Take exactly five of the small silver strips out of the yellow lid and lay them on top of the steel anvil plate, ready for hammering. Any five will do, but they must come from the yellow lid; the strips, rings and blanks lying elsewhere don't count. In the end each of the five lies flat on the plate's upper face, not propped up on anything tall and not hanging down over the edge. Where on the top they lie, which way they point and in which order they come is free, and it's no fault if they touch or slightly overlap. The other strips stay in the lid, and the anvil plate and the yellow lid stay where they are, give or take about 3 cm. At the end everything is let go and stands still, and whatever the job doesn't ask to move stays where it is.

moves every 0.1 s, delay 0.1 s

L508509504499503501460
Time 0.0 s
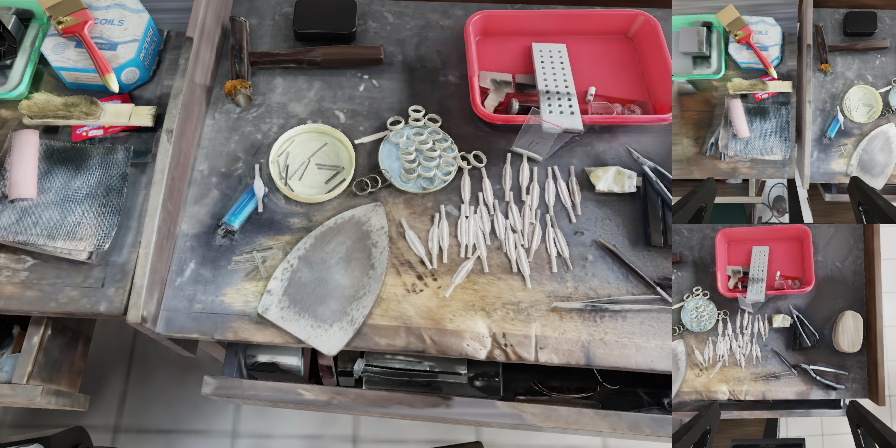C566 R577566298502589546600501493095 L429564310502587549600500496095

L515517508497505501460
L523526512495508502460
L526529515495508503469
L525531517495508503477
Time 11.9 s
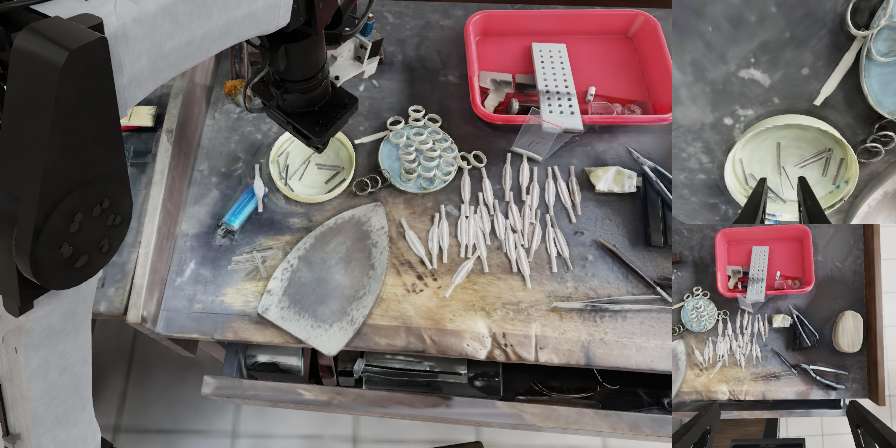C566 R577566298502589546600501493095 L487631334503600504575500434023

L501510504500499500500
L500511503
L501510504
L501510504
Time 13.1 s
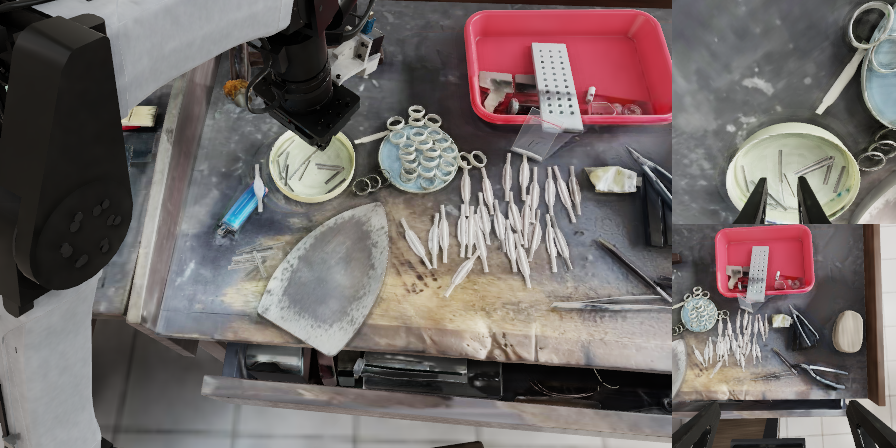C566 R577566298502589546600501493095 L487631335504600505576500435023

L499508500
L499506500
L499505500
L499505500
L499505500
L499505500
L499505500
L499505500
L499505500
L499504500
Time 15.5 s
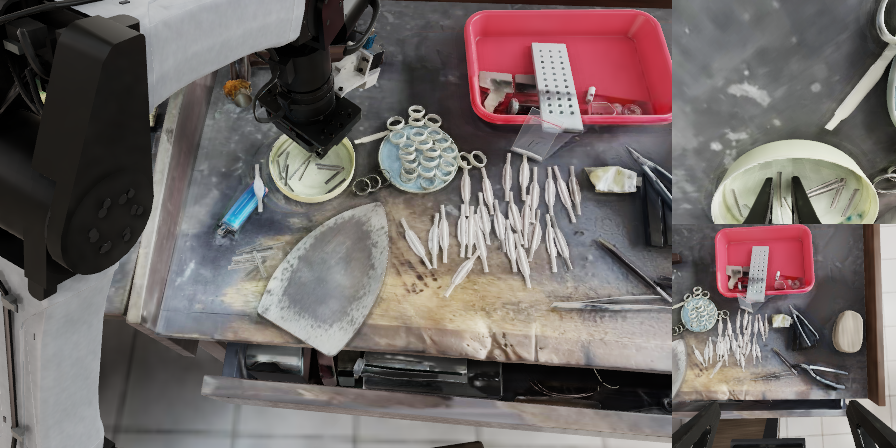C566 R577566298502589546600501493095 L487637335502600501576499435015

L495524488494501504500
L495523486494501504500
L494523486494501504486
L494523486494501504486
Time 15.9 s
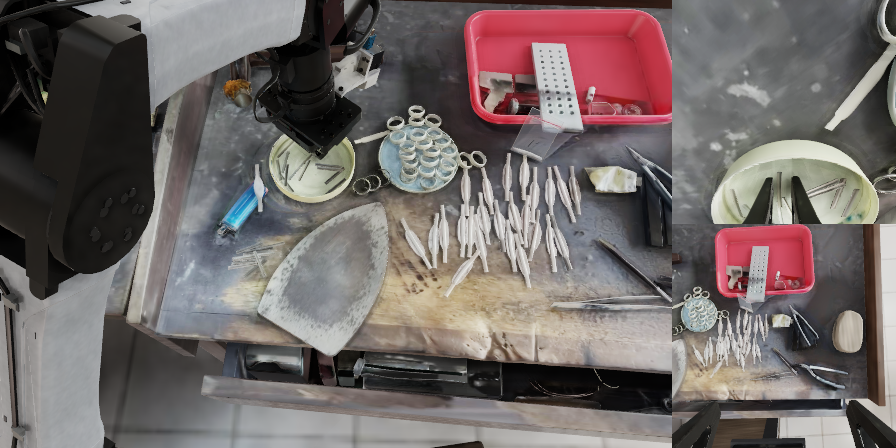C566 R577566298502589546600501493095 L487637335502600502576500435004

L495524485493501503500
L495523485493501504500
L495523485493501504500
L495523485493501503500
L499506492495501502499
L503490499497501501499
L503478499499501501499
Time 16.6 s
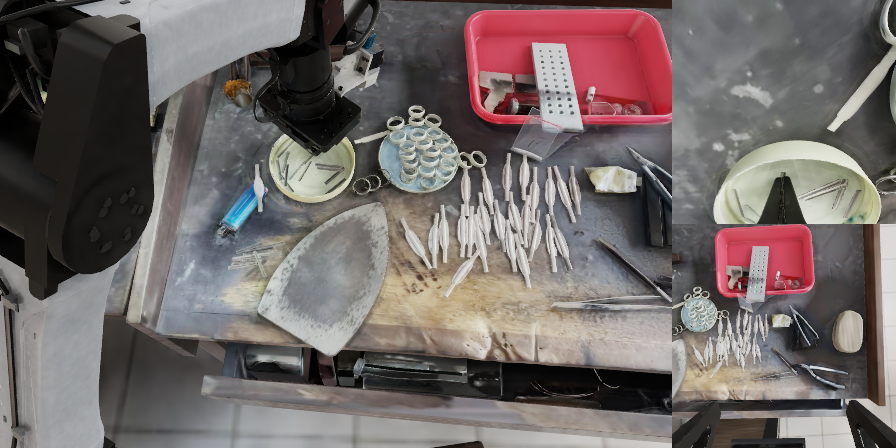C566 R577566298502589546600501493095 L487637336501600502576500435002

L503467498501501499499
L502465492
L502464488
L503466491
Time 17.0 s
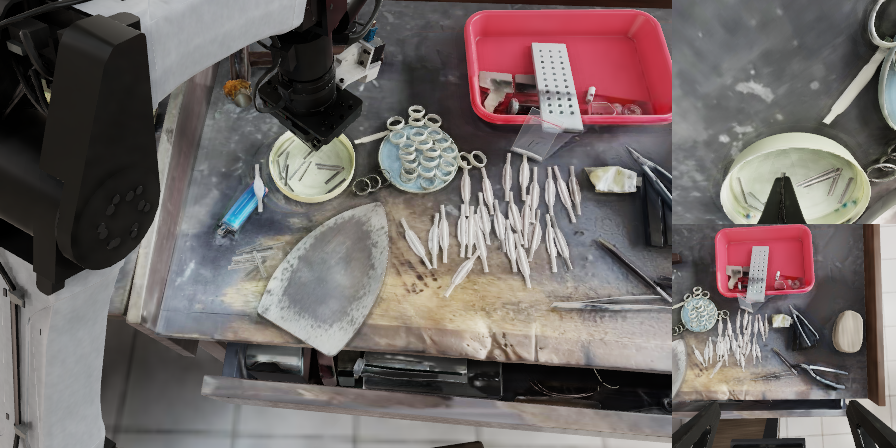C566 R577566298502589546600501493095 L487634335500600499576499435002

L503470495503500498499
L504477497503500499499
L504481498
L505481498503501499499
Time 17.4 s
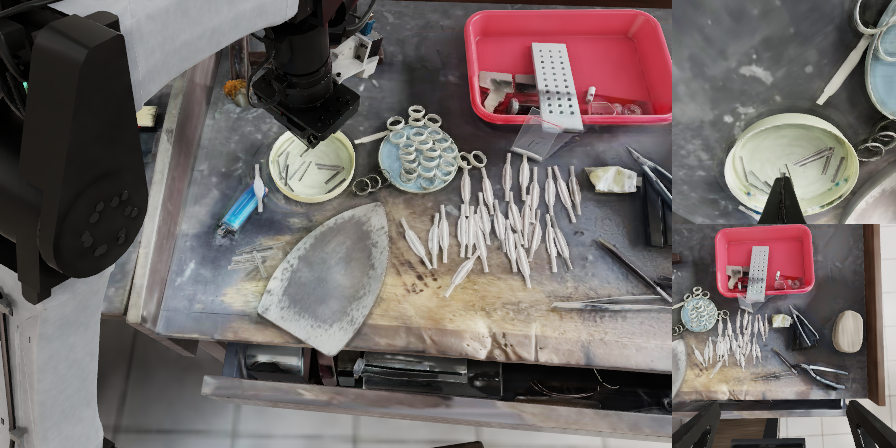C566 R577566298502589546600501493095 L486630334500600499576499436002

L505481499503501498499
L505481499503501498499
L505481499503501498499
L505481499503501498499
L505481499503501498499
L505481499503501498499
L505482500503501498499
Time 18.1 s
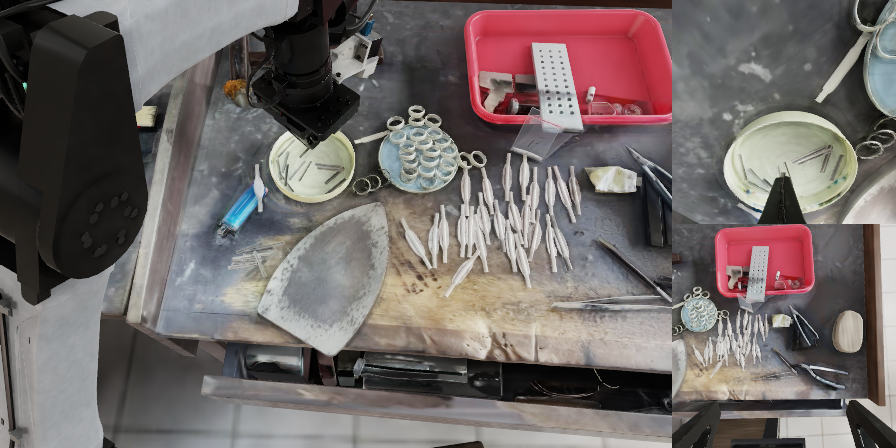C566 R577566298502589546600501493095 L486630334500600499576499436002

L504486500503501499499
L502494500
hold
hold
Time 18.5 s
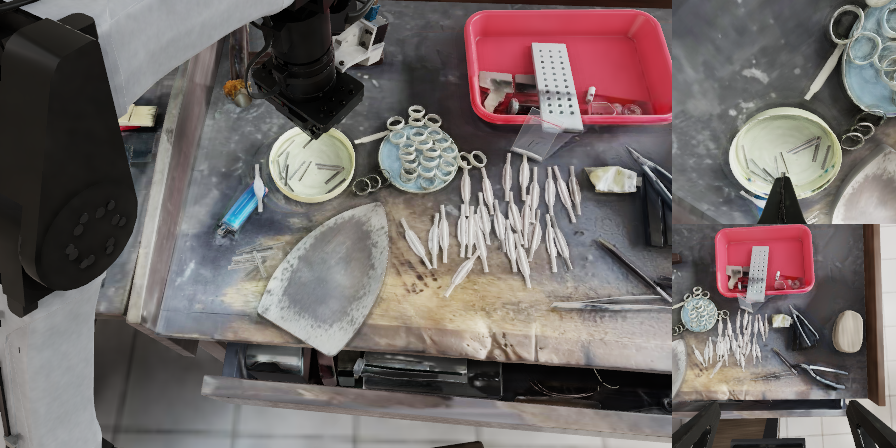C566 R577566298502589546600501493095 L488625334502600502576500435002

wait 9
L501500489
L503499479
L506498466500501500499
L510494463
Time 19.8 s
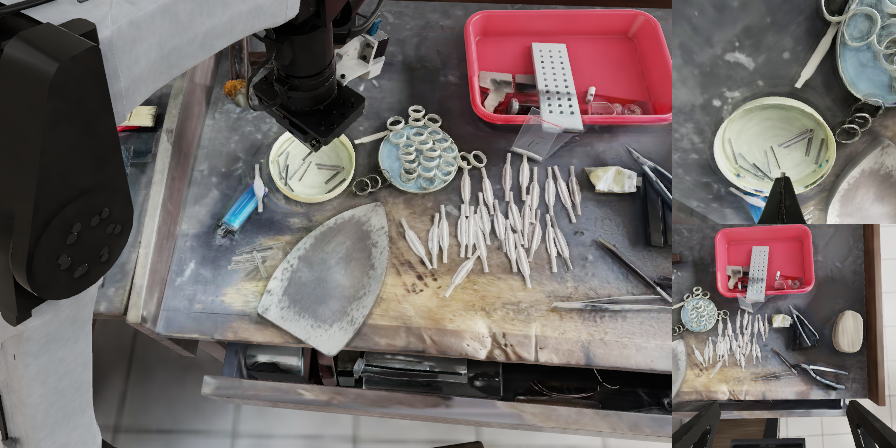C566 R577566298502589546600501493095 L488627328500600499576499434002

L511494468503501498499
L511497470503500497499
L511501469503500498499
L509503469
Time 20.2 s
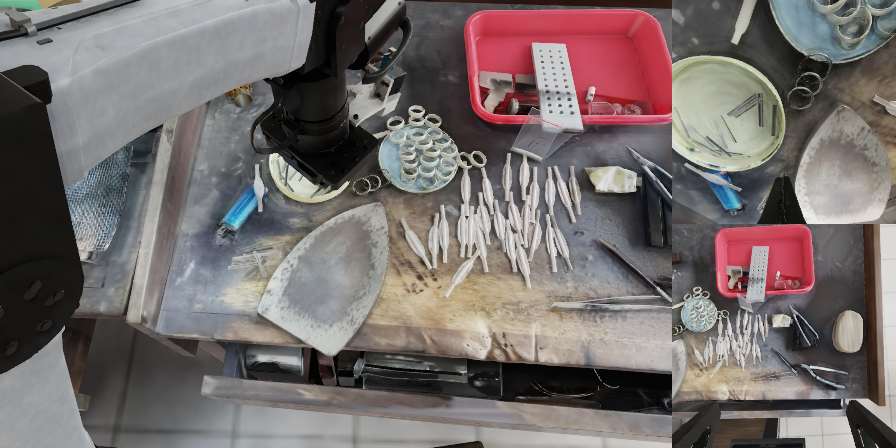C566 R577566298502589546600501493095 L491625315501600499574499432002

L511503468502500498499
L511504468503499497499
L509505470502499498499
L509506472502499498499
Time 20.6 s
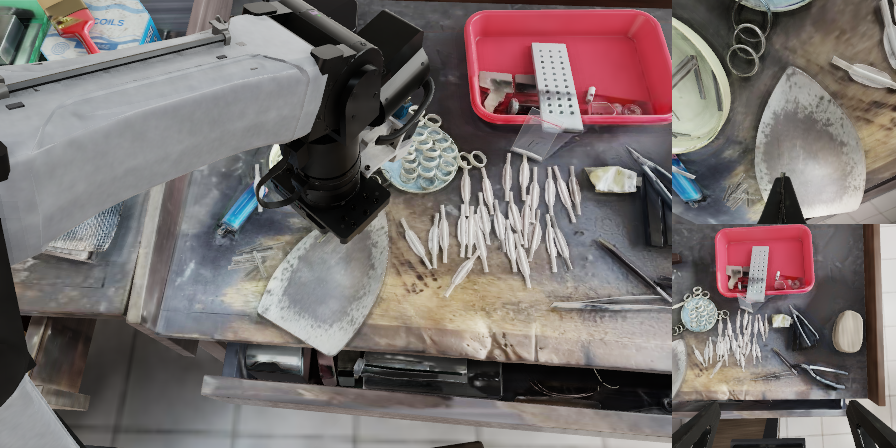C566 R577566298502589546600501493095 L493627302500600499572499431002

L510506477502498498499
L508506480502498498499
L506504488502498498499
L504506495502498498499
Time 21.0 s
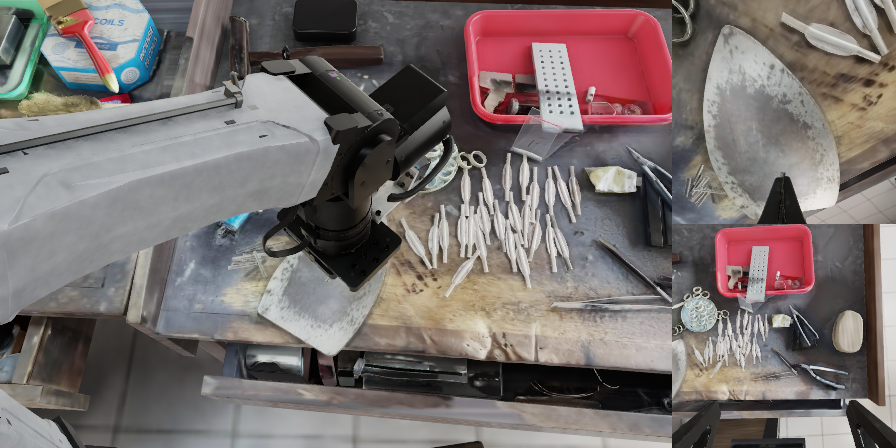C566 R577566298502589546600501493095 L496629293500600499572499430002

L503509498502498498499
L503510498
L503510499
L504509502
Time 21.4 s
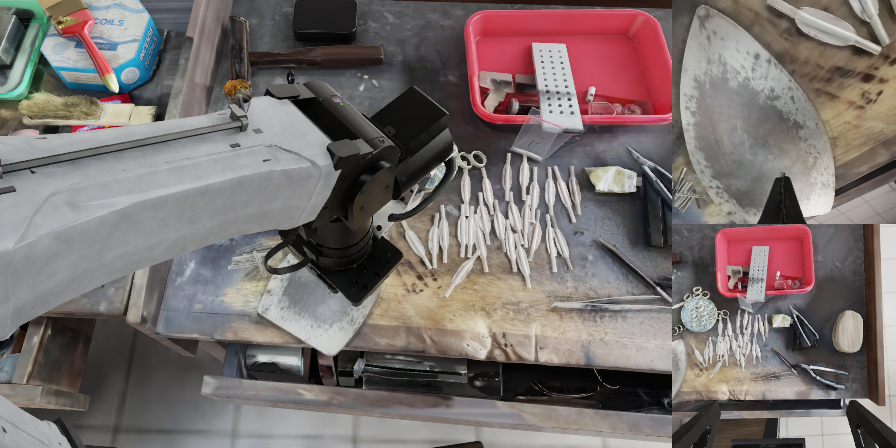C566 R577566298502589546600501493095 L496632291501600500572499431002

L503509503
L502510502
L501512502
L500512501
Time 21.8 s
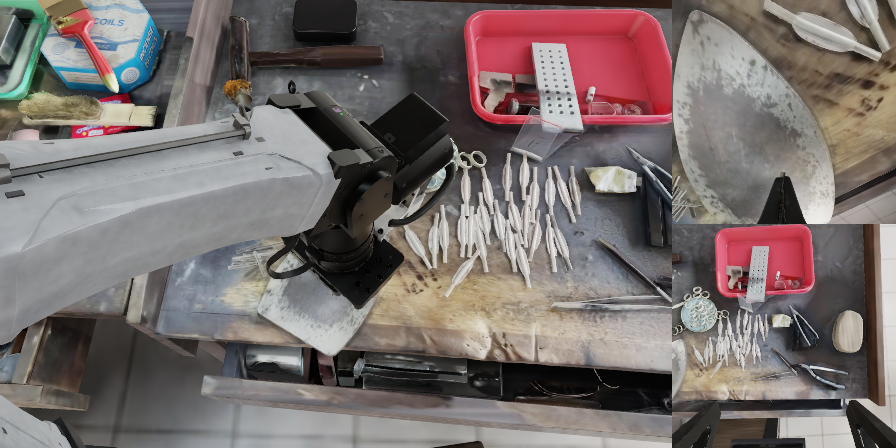C566 R577566298502589546600501493095 L497633291502600501573499431002

L501510501
L500508501
L500507501
L500507500
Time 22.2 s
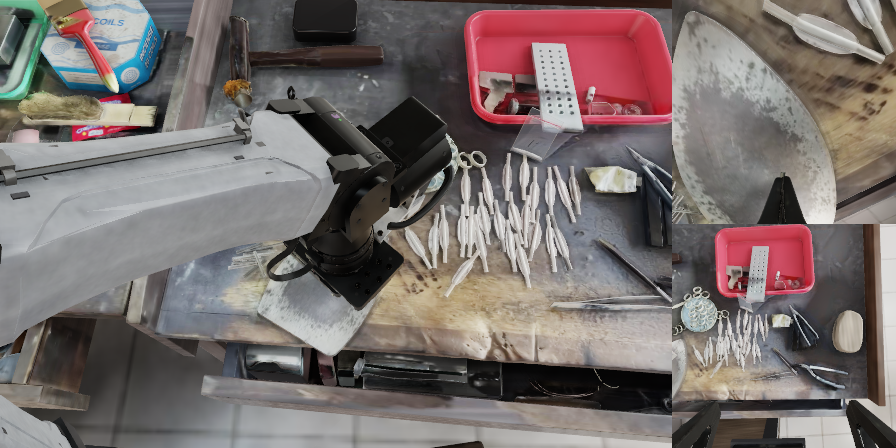C566 R577566298502589546600501493095 L497634291503600502573499431002

L499507500
L499507500
L499507500
L499507500
L499507500
L499507500
L499506500
L499504500
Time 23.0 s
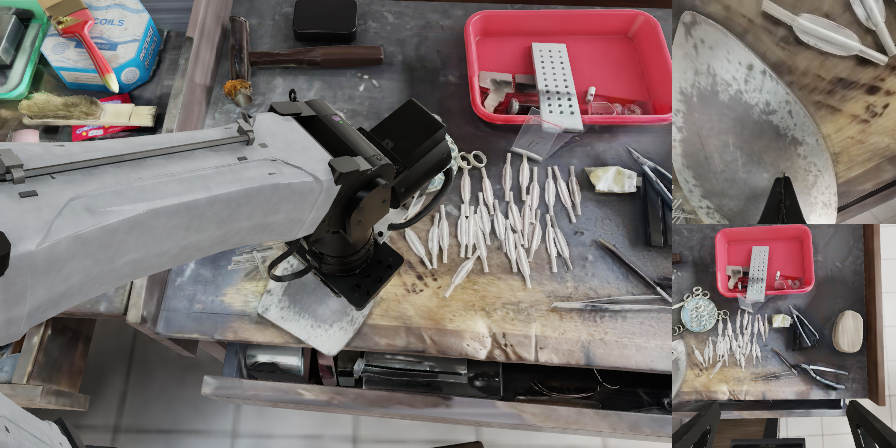C566 R577566298502589546600501493095 L497635291503600501573499431002

L499502500
L499502500
L499502500
L499502500
L499502500
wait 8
L499502500500500500514
L499502500500500500509
L499502500500500501506
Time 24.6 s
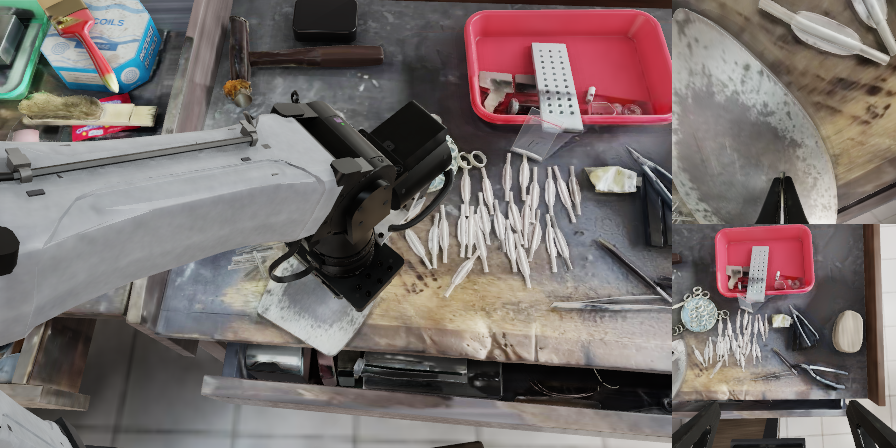C566 R577566298502589546600501493095 L498635291503600501572498431012

L497502501
L498502500
L498502500
L498502500
L498492501
L498483501
L498474503
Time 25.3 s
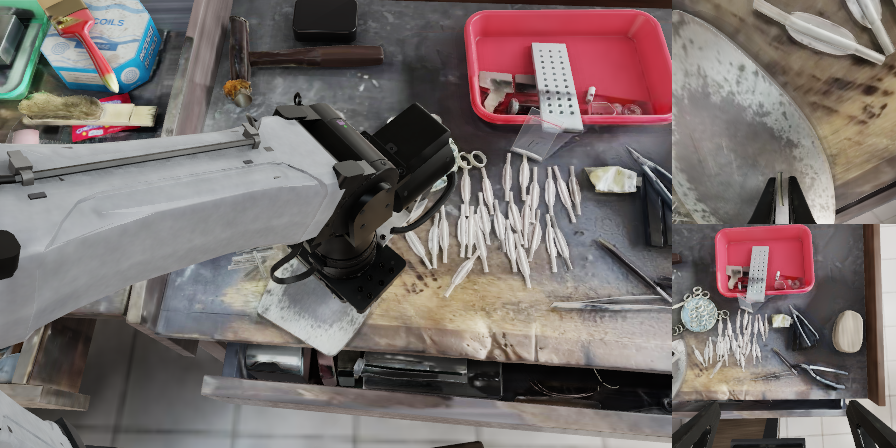C566 R577566298502589546600501493095 L497635291503600501572499431010

L499465505
L501467517501501498511
L499472527502501498511
L497479538502503498506
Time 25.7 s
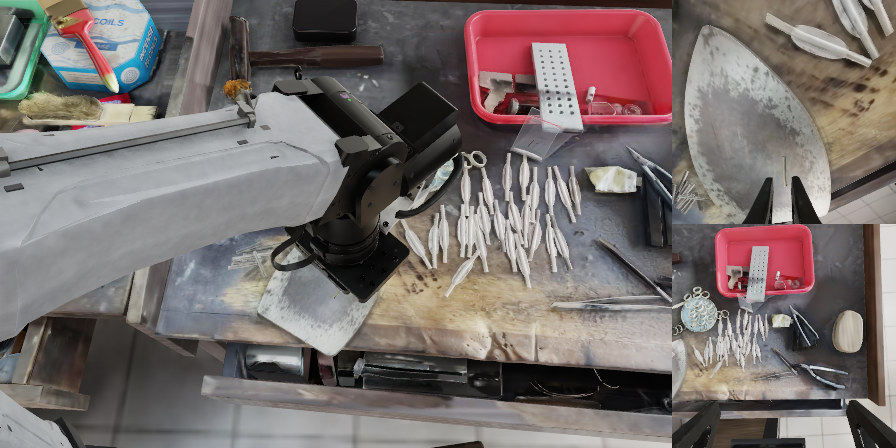C566 R577566298502589546600501493095 L497629295502600502573500432021

L497485543502504498500
L498489541502506499500
L499489541503507498500
L500489543503507498500
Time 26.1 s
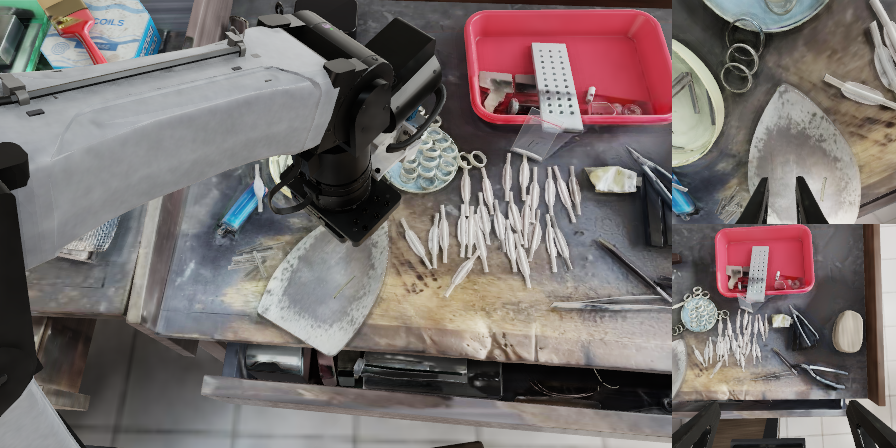C566 R577566298502589546600501493095 L496628306502600503573500431021

L500489542503507498500
L500491541503506498500
L500492535503506498500
L500492530502506498500
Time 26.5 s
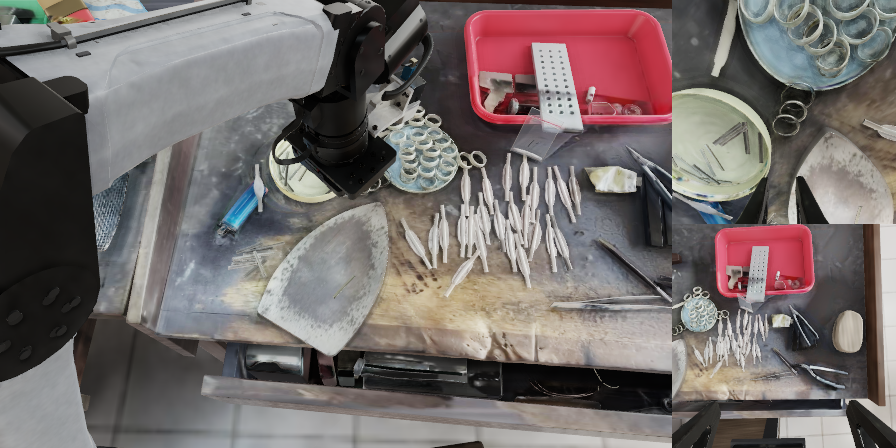C566 R577566298502589546600501493095 L496629321503600505570501429021

L500490519502505498500
L497494512500503499500
L495497506499502500500
L495499506499500500500
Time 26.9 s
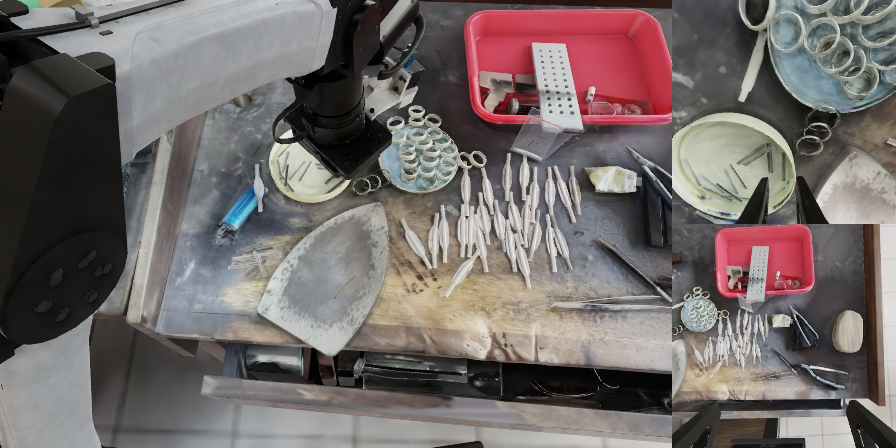C566 R577566298502589546600501493095 L495630325503600505568502427021

L495498506
L496497506499500499500
L496497506
L496499505499500500500
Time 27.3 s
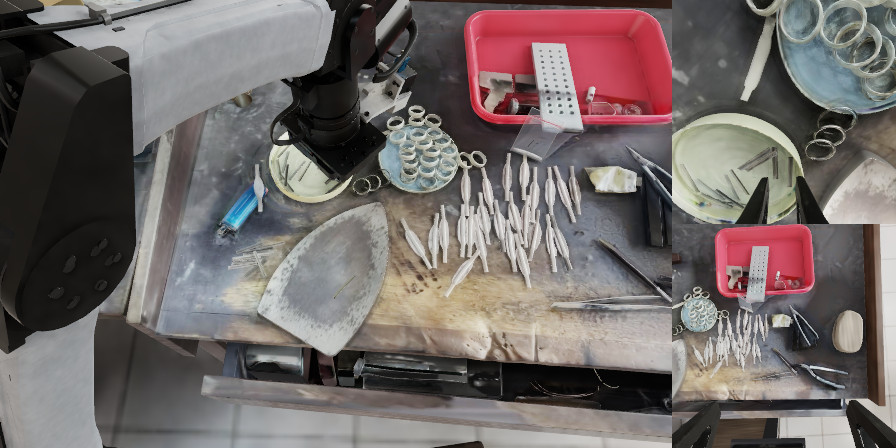C566 R577566298502589546600501493095 L493633325501600503569501428021

L498498504
L499499504499500500500
L500495504
L500492505
